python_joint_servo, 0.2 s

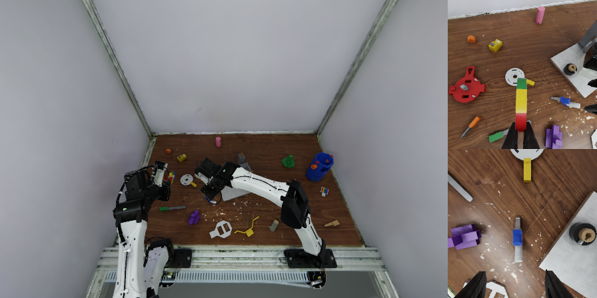R joints 59 123 113 -58 1 9, 259 127 132, 20 30 -93, 77 -63 -4, 60. L joints 13 45 53 -53 21 17, 240 299 242, 73 -20 -65, -25 -97 2, 8. Camera -130 49 910, 64 2 -77, 0 -100 -2
right.servo_j([1.025, 2.142, 1.965, -1.007, 0.023, 0.149])
right.gripper.move(0.060)
left.servo_j([0.222, 0.777, 0.929, -0.926, 0.360, 0.295])
left.gripper.move(0.008)

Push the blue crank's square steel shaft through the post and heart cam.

right.servo_j([1.040, 2.165, 1.940, -1.023, 0.038, 0.103])
right.gripper.move(0.059)
left.servo_j([0.228, 0.771, 0.926, -0.945, 0.364, 0.326])
left.gripper.move(0.000)
